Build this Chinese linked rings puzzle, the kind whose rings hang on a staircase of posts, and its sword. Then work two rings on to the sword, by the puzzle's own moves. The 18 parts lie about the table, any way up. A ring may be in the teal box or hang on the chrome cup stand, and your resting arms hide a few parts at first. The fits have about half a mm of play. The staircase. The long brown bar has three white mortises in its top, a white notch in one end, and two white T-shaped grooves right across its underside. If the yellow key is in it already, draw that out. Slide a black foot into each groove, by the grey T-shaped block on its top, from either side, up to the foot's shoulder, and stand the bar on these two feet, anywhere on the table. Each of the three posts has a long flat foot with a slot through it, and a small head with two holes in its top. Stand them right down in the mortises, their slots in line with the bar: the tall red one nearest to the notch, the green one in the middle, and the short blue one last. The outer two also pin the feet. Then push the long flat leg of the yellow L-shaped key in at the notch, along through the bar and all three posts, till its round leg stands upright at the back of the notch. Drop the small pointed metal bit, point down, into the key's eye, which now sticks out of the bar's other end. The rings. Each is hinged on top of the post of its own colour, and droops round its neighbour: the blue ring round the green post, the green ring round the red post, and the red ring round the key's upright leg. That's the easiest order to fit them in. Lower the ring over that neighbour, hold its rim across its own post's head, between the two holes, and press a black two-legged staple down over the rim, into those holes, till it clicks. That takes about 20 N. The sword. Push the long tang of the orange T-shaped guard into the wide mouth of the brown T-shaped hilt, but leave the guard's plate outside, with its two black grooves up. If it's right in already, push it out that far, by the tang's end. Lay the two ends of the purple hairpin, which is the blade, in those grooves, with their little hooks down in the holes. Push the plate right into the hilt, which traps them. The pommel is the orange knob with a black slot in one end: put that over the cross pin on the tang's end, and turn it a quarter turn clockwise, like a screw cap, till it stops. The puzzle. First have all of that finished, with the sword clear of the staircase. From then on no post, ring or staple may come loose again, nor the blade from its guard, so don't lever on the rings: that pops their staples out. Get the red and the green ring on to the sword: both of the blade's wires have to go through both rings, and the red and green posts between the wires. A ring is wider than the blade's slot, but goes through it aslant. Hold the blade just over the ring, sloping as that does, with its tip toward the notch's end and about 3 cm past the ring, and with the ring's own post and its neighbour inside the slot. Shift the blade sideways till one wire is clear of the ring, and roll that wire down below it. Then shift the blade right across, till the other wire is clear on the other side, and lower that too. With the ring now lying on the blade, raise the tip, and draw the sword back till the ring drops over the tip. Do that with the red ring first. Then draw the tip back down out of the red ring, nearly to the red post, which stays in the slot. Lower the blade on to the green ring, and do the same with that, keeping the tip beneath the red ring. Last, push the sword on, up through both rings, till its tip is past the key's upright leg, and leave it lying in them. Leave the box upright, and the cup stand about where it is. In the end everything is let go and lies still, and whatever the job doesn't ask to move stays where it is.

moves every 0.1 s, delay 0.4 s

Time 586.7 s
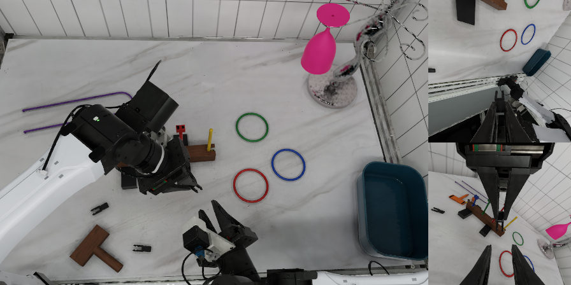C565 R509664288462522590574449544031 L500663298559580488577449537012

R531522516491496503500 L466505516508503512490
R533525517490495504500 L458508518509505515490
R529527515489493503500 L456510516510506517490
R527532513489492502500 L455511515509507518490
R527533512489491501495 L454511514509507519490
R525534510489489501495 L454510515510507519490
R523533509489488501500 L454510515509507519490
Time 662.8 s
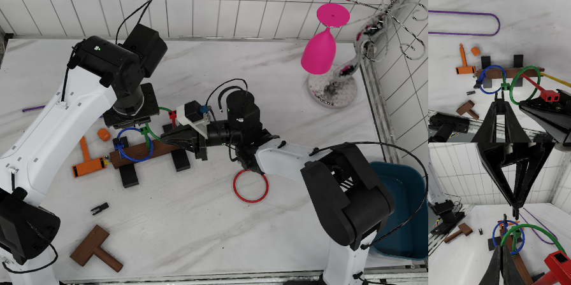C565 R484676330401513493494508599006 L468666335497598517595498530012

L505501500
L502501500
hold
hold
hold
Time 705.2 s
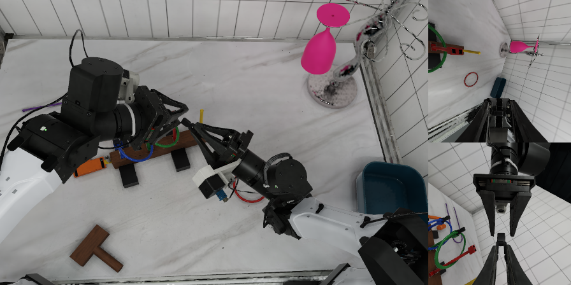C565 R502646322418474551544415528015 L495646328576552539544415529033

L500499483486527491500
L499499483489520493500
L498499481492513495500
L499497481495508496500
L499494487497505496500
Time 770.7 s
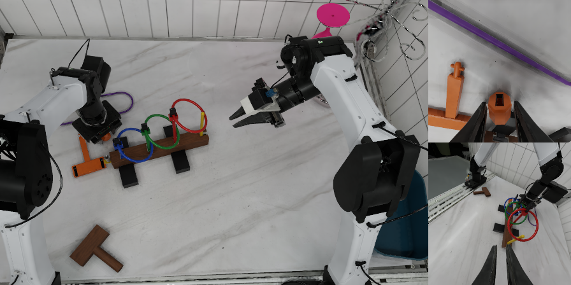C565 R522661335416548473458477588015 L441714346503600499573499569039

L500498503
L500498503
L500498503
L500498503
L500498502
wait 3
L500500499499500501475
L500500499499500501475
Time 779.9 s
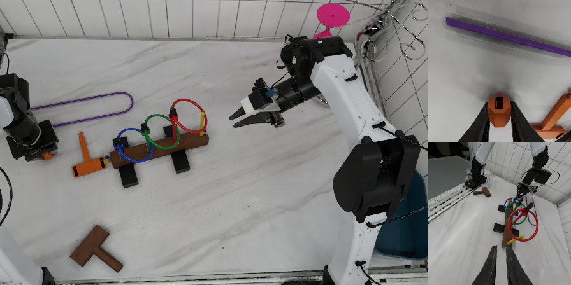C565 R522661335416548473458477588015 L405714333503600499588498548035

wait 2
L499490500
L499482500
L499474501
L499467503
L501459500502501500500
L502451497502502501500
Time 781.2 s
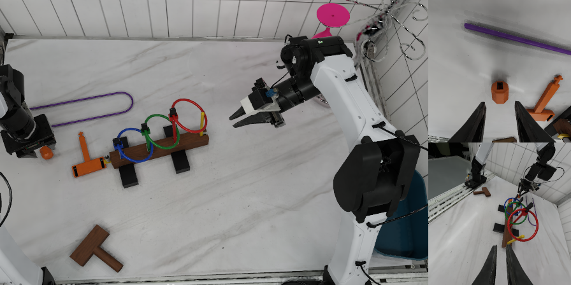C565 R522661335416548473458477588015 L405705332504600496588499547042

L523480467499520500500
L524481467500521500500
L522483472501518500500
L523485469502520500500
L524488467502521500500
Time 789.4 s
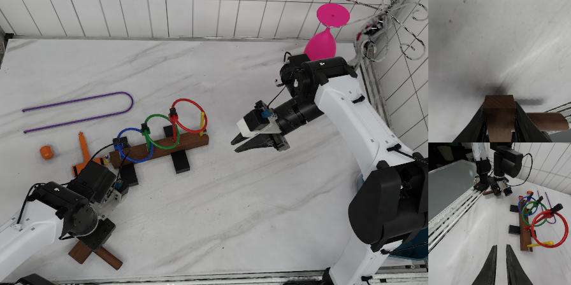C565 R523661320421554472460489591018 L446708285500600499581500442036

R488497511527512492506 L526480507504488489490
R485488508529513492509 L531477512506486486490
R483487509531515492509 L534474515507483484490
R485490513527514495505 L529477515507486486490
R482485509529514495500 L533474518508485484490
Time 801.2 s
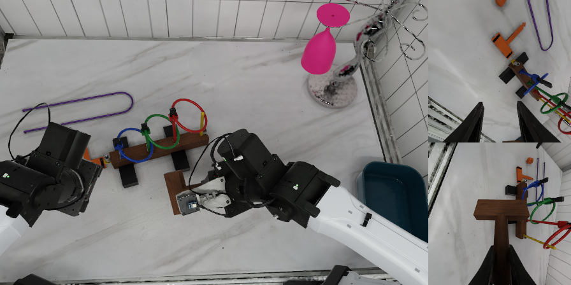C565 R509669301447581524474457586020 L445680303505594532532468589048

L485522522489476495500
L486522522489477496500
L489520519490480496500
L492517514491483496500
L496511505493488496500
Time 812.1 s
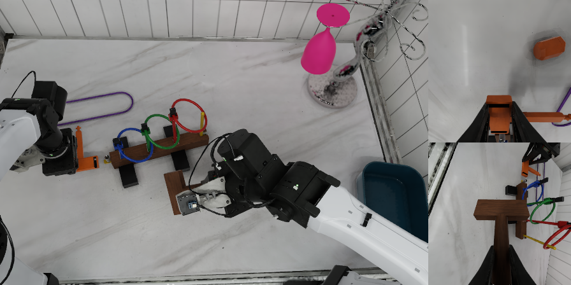C565 R509669301447581524474457587020 L427702320501600500480500598030

R470499504499497507490 L478476490506523510490
R460498505499496509490 L480479492505520510490
R452497507499495512490 L481480492505520510490
R449494508499495513490 L480480492506520510490
R450492509500495514490 L480480492506518509490
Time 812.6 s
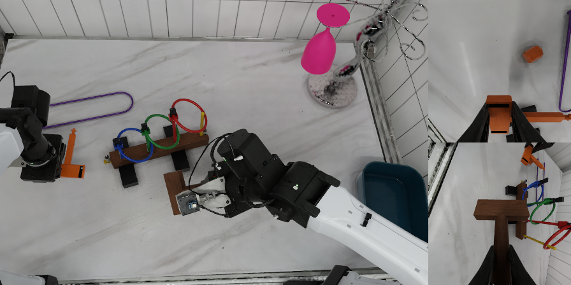C565 R508670301446581524474457587020 L421695314495600506505494600030

R448492508500494514490 L480478493506518509490
R447492508500494515490 L480478494506519509490
R449492508500494514490 L482480493506519509490
R448492508500495515490 L481480492506519509490
R447491507499494515490 L482479493506520510490
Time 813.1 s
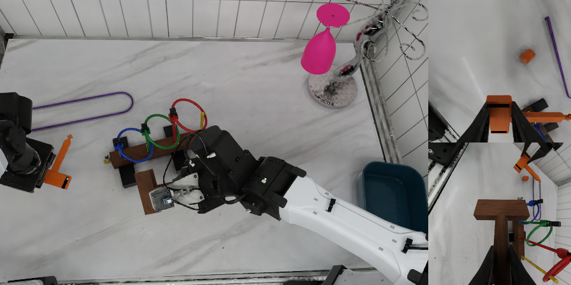C565 R492671302437575518473457586020 L415690310490599512529491595030

R449491506499494514490 L482480494506519509490
R448492507499494515490 L483480495506519509490
R447492506500494515490 L483480494506520509490
R450493506500495514490 L485480495506519508490
R449493506500494514490 L486480495507520508490
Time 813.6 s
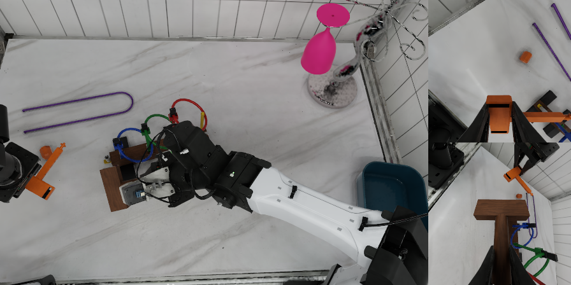C565 R475671304426566512474455585020 L409684306486597518550491586030

R449492506499494515490 L486479495507521508490
R451493506499494514490 L487480496507520508490
R465495503500496511490 L485478495508523508490
R479496501500497507490 L484476494508526509490
R489496500500499505490 L482473492509528510490
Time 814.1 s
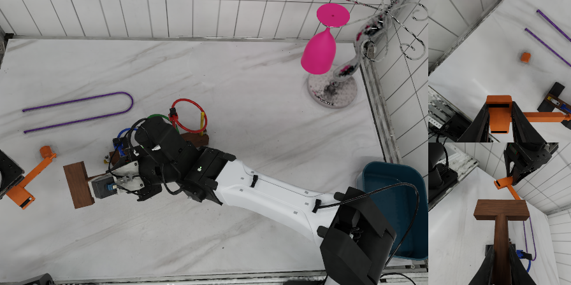C565 R458670306417555506475453584020 L402679302484595525567492573030

R491497501500499504490 L484472494509529511490
R492499501 L490475500509524509490
R493500501 L492473503509523509490
R494501501 L493472504510522509490
R496502501 L491470503510520509490
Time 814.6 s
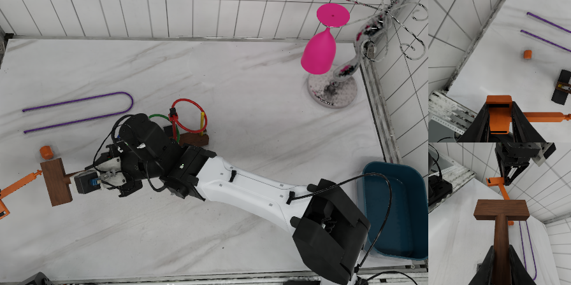C565 R449669307412547502476452584020 L395674296485593532583495555030

R498501500 L494474505510516509490
L500477508509511507490
L505481510508507506490
L506481511508504505490
L506482511508502505490
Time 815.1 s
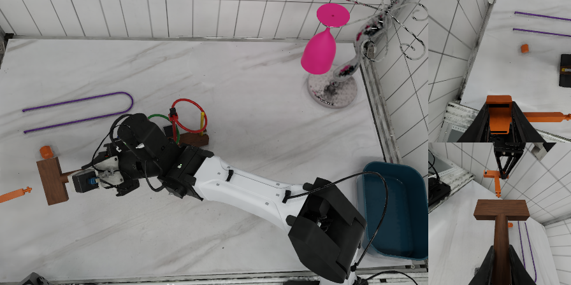C565 R448669307411545501477451584020 L392671293489592538594497534030

L505483510507501505490
L502484508507499504490
L499486507506498504490
L496486506506498504490
L496486506506498504490
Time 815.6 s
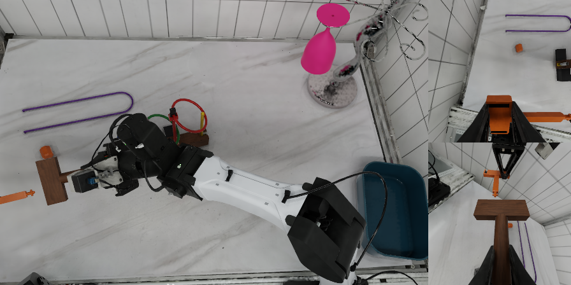C565 R447669307411545501477451584020 L394669294491591541597498526030

L496486506506498504490
L496486506507498504490
L496487506506499504490
L495489506505499504490
L495492506504500503490
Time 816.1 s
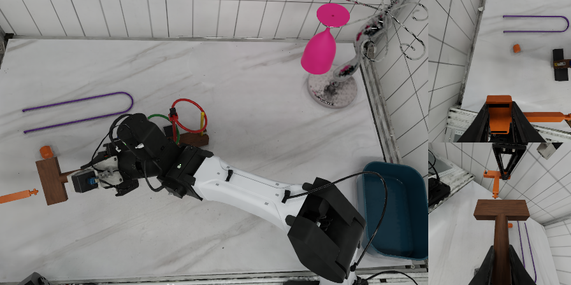C565 R447669307411545501477451584020 L396669294491591541597498526030

L497495505502500502490
L498498502
hold
hold
hold
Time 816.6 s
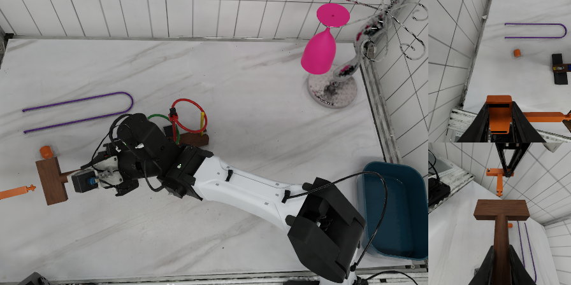C565 R447669307411545501477451584020 L395666296487588545596500527030

hold
L501502500500499500490
L503503502501499499490
L505504502502498499490
L506505502502498499490
L505507500
L504508499
L502508499
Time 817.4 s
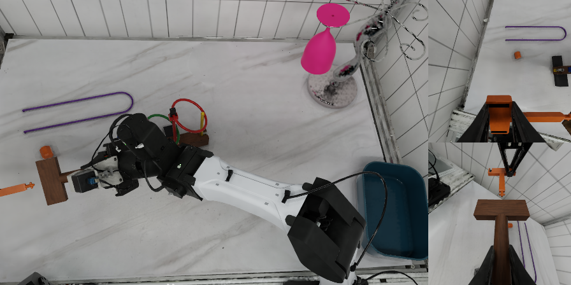C565 R447669307411545501477451584020 L394665297486588546596501527030

L503508498
L502508498
L503508498
L502506498
L502503499
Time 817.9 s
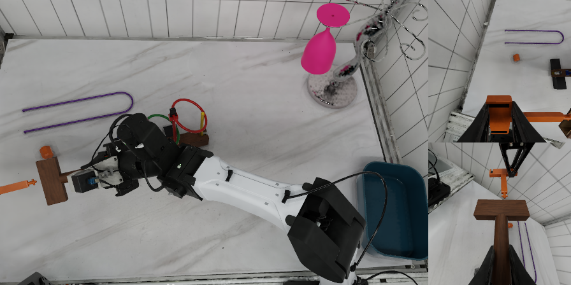C565 R447669307411545501477451584020 L395665297485586548596500529030

hold
hold
hold
hold
L502500501
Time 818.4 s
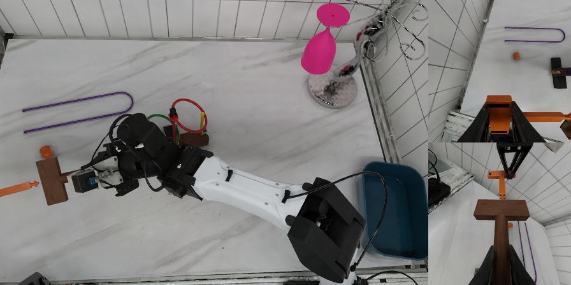C565 R447669307411545501477451584020 L396666297486587547596500529030

L504500502500502500490
L505500502
L505500502500503500490
L505500503500503500490
L505500503500503500490
L506500503500503500490
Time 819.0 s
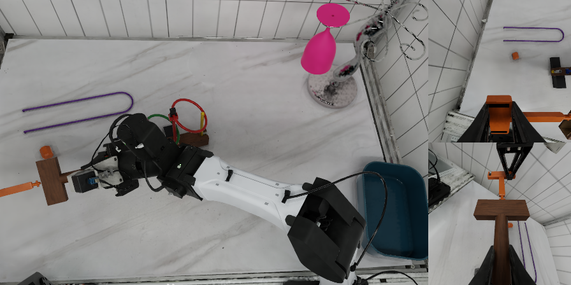C565 R447669307411545501477451584020 L397666297487587547596500528030

L506500503500503500490
L506500503500503500490
L505500503500503500490
L503500502
hold
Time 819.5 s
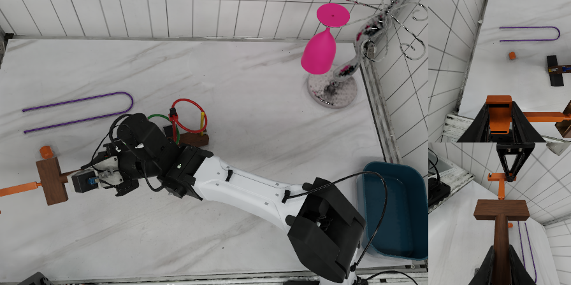C565 R447669307411545501477451584020 L399666299489587548597500524030

hold
hold
L502500500499499500490
L504501500499497500490
L505501500498495499490
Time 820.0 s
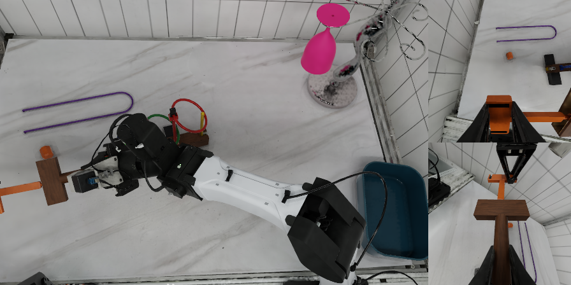C565 R447669307411545501477451584020 L401666299490587548598500521030

L505501499498494499490
L504501498498493499490
L504501497498492499490
L502500497498493499490
L500500496498495500490
L498500496498496500490
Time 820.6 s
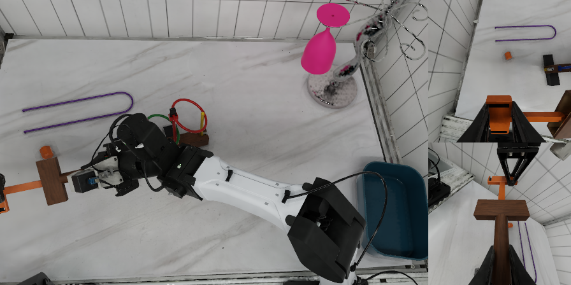C565 R447669307411545501477451584020 L403667300489588547597500523030

L498500496
L499500497
L499500497
L499499497
L499499498
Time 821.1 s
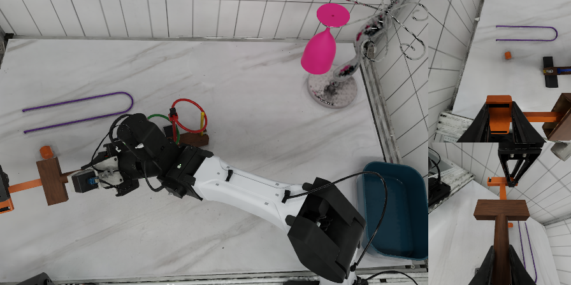C565 R448669307411545501476451584020 L404667300488588546596499527030

L499499498
L499498499
L499498500
L499498500
L500498501
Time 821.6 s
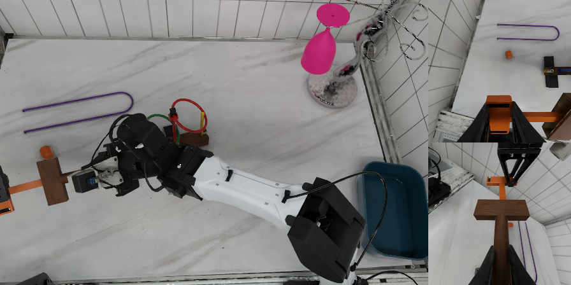C565 R448669307411546501476451584020 L404667300488589545596499529030

L500499501
L501499502
hold
hold
L501499501
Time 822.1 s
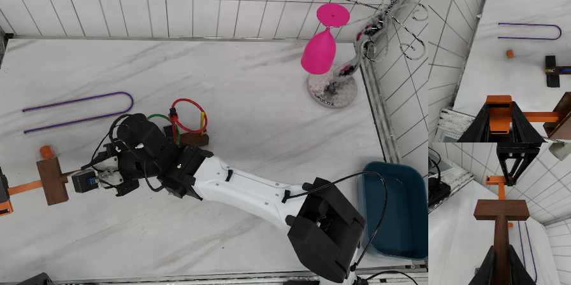C565 R447669307411545501476451584020 L404667299487589544596500530030

L502500502501502500490
L503500502
L505500502501503500490
L506500503501503500490
L506500503501504500490
L506500503501503500490
L506500502501503500490
L506500502501503500490
L505500502501503500490
L505500502501503500490
L506500502501503500490
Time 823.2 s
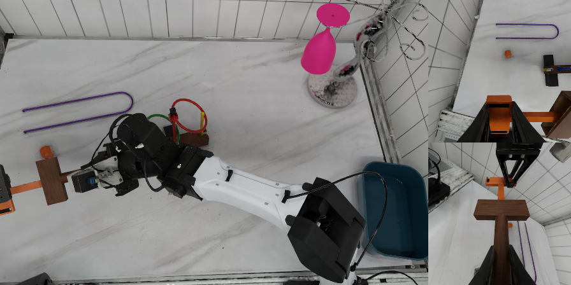C565 R447669307411545502477451584020 L405667300488589544596500527030

L506500503501503500490
L506500502501503500490
L506500502501503500490
L507500502500503499490
L506501501
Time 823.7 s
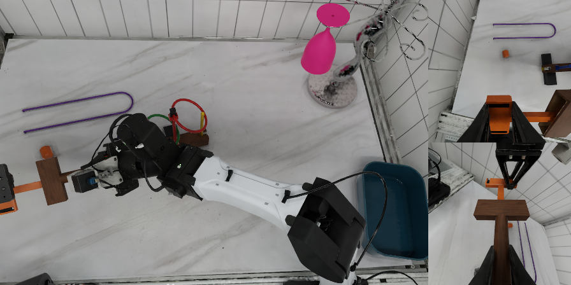C565 R447669307411545501477451584020 L407667300489589545597500524030

L504501500
L504501500
L504502500
L504501500
L504501500
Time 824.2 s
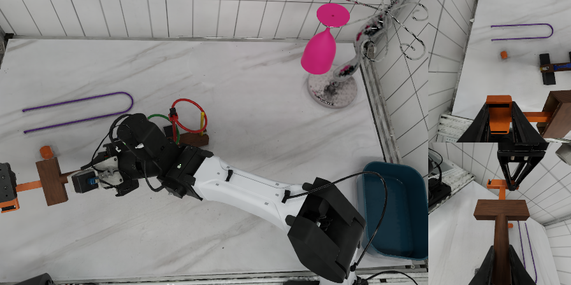C565 R447669307411545501476451584020 L408666301489588546597501522030

L504501500
L503502499
L502502499
L501501499
L501502499
L501501499
L501501499
L501501499
L501501499
L501501499
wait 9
L504501499
L507501500500499500490
L510501500500498500490
L510501500500496500490
L508500499500495500490
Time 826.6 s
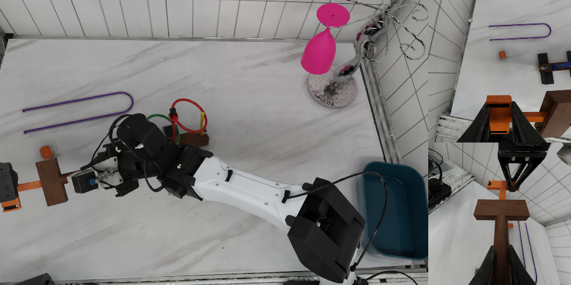C565 R447669307411545501476451584020 L409667302491588546598500521030

L509500499500495499490
L508500499501496498490
L508500499501496498490
L508500500501496499490
L508499500501497499490
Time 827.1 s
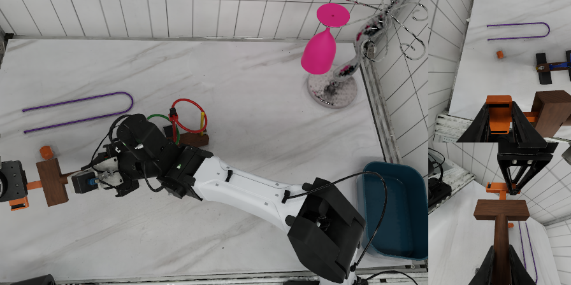C565 R447669307411546501476452584020 L412667303489589545598501522031

L504499499
L502499499
hold
hold
hold
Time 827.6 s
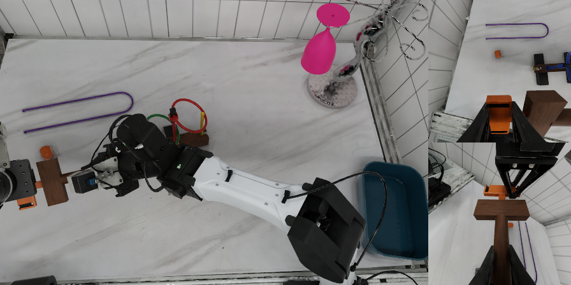C565 R447669307411546501476451584019 L415667303488589544597500525030

hold
L499499499501499500514
L499499499501499500514
L499500500501499500511
R500501499 L497499503
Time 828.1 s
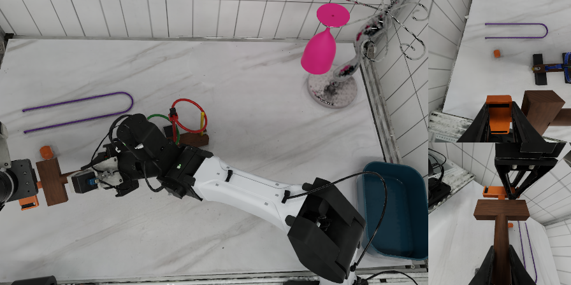C565 R447669307411545501476451584020 L416667303489589544597499526030

R500502498 L496500504
R500502498 L496500504
R500502498 L497500504
L497500504
L498492499
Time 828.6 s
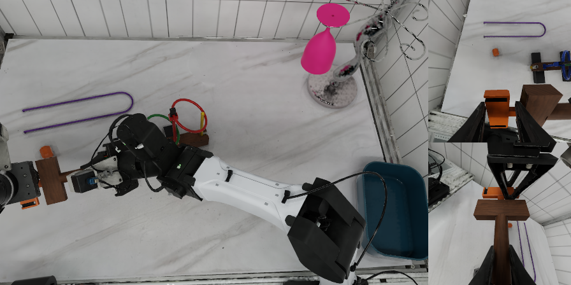C565 R447669307411545502477450584020 L417667302491589544597498525043

L499484495
L500473491
L501463488
L501465497498495498500
L500471505494490495500
L498480514492486492500
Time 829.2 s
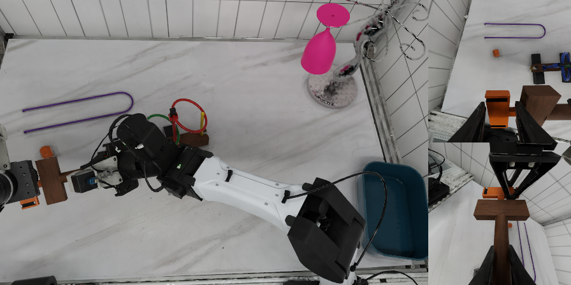C565 R447669307411545502477450584020 L417665302490589545597498526043

L497487519491483491500
L496492520492482490500
L496490520494480490500
L496492524495479490510
L496496526494478489510
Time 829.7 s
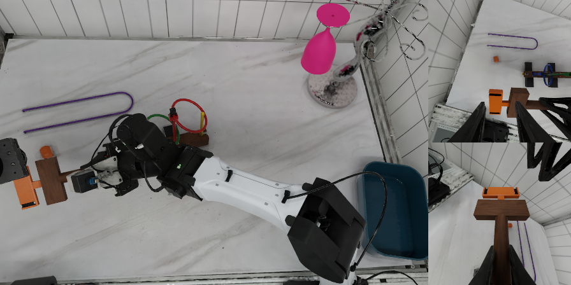C565 R447669307411545502477451584020 L416652306490589544594494534043

R500501507499503501490 L495502529493477489512
R499501514499505504490 L494504532493475488507
R499501520499508506490 L493508533493474488510
R499501524499510508490 L493512533493473488507
R504501527500512507490 L493517531492473489510
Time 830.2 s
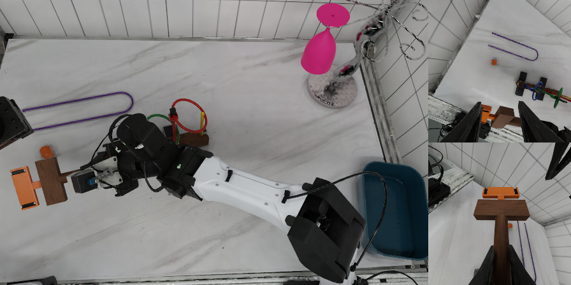C565 R447669307411545501477451584020 L415650319492593535582486556054

R507498527501513507490 L494520530492473489507
R505495522502511505490 L495515519493479492500
R509491518502510504490 L495517517493479493507
R512488516503510504490 L494519517493479493507
R513489513503509504490 L495517515494482494500
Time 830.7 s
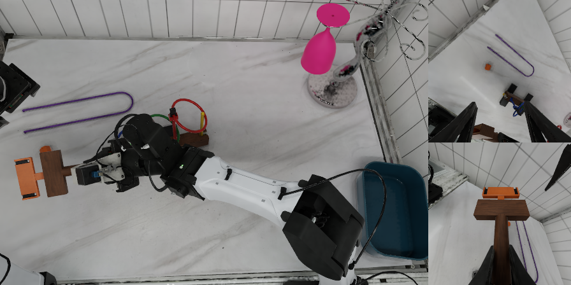C565 R448671311409541506485453587020 L412656335494596527559482579070

R516483512504509504490 L494525516492481493507
R518472511505509506490 L494529516491480493507
R516466510506508507490 L494524515493482494500
R520466508507508508490 L494530513492481494500
R524469507507509507490 L494532513492480494500
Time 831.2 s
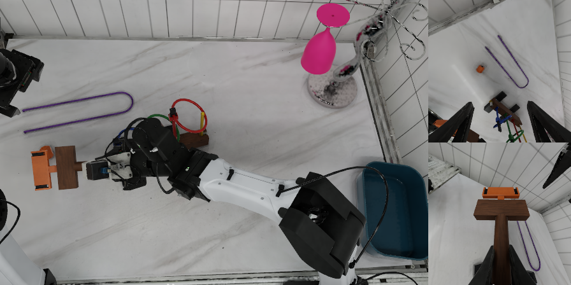C565 R452677315411543513491456589020 L411663345496598520537483591079

R521475506506508506490 L495524510494483496500
R526474505505508505490 L495527508493484496500
R531473504506509506490 L495528507493484496500
R541475500505510505490 L494526508494485496500
R544474498506510506490 L494527506493486496500
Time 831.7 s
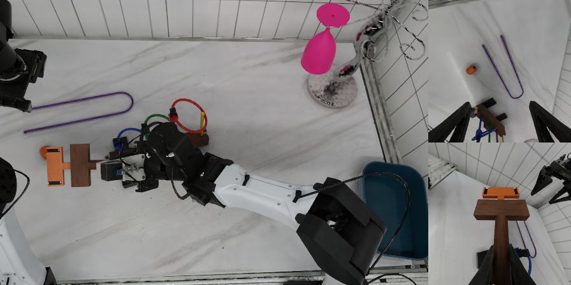C565 R459676314412543519497455589020 L409674354498599514515486598084

R534473500506509506490 L496522502494489497500
R534475499506508506490 L497518501495490498500
R536478498506508506490 L497517499495491498500
R541481496505508505490 L497518500495492498500
R542480495505508504490 L497520500495493498500
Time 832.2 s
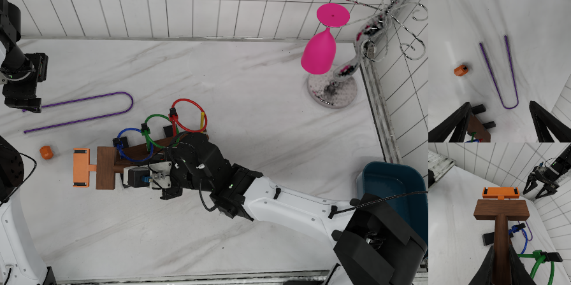C565 R474675312413543525503454589020 L408684359500600509497491600084

R541479495505508504490 L497520500495493498500
R543484493504508503490 L496518500495493498500
R545490491503508501490 L496518499495493498500
R545493490502507499490 L496519499495493498500
R545495489502507498490 L497519498495493498500
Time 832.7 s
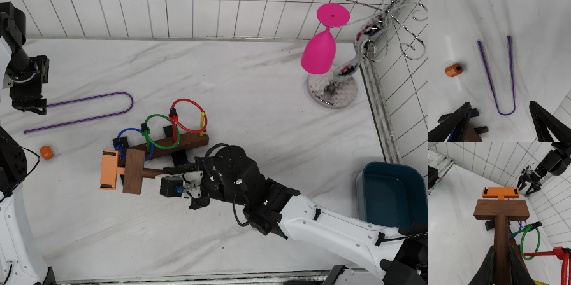C565 R489672308414540532510453588020 L408690361500600507488493599084

R545496488502506497490 L497519498495493497500
R545499486501505496490 L497520498494494497500
R542502486500504495490 L497519497494494498500
R530504488500503495490 L497515496495495498500
R525506489499502495490 L498510494495497498500
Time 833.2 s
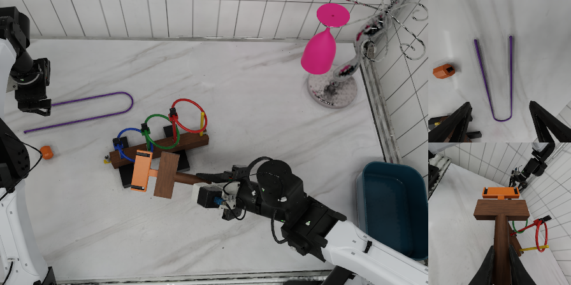C565 R506668304416538540518451585020 L407695362500600506481494598084

R522507490499501495490 L498507493496498498500
R523506492499502496490 L498507493495498498500
R520503492500501497490 L498507492495498499500
R515503492500500497490 L498507492495499499500
R512503493 L499506491495499499500
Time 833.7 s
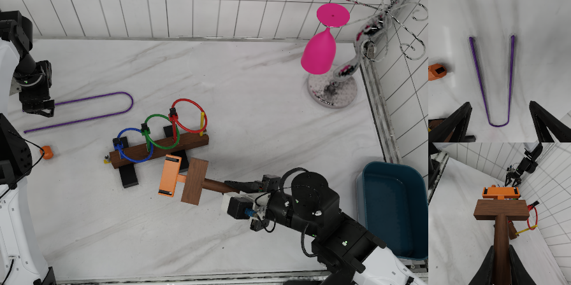C565 R520667300420540544521450584020 L407699364501600505476495597084

R511503494 L499504492496500499500
R511502495501500498490 L500502494497500499500
R511501495 L501500497
R510501495
R507501496
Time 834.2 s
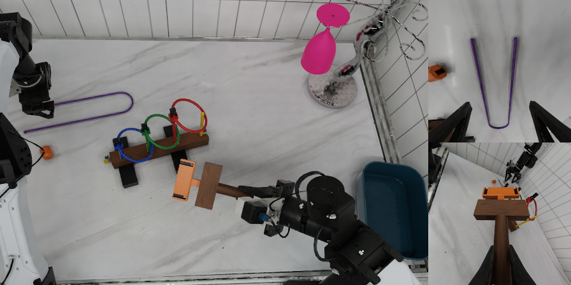C565 R526668297422543545522451584020 L406701363502600503475498597084

R504501497
R502500498
hold
hold
hold
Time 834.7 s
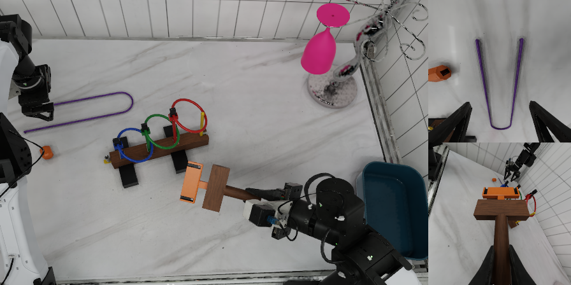C565 R530668296422544546522451584020 L406701362503600500474500597084

hold
hold
hold
hold
hold
